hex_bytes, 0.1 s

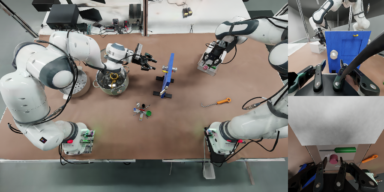R 511 814 560, -22 90 -37, 85 0 -52, 48. L 76 730 514, 94 28 -20, -20 0 -98, 56. Camera 935, -1 94 35, 100 1 0

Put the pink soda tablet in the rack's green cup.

80080080080080080073980080080080080080058A
